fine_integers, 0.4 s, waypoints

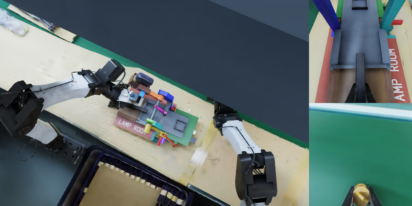R 521 -106 33, 78 21 -59, 25 -97 -1, 22. L 264 168 68, 4 -70 -71, -100 -7 1, 14. Camera 64 -26 1053, 24 12 -96, 45 -89 0
52107,-10587,3284,-26738,-3336,-13559,2198,26375,16842,6793,18338,-17064,7435,1394

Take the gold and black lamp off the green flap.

51695,-10631,3649,-26710,-3331,-13588,4782,26371,16856,6801,18356,-17058,7434,0
